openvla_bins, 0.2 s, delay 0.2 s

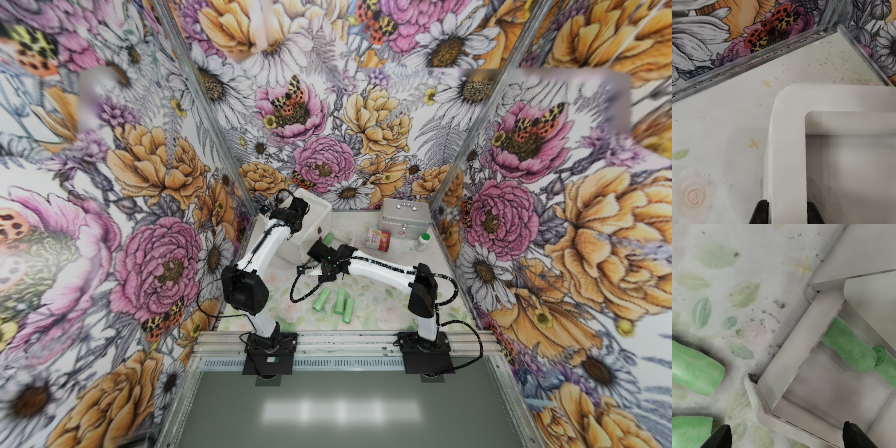R -60 197 803, -32 35 88, -11 -94 33, 62. L -259 24 820, -59 11 80, 51 -72 48, 17. Camera 901, 1 -65 -76

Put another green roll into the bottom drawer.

124 151 130 115 113 72 170 128 128 128 128 128 128 8
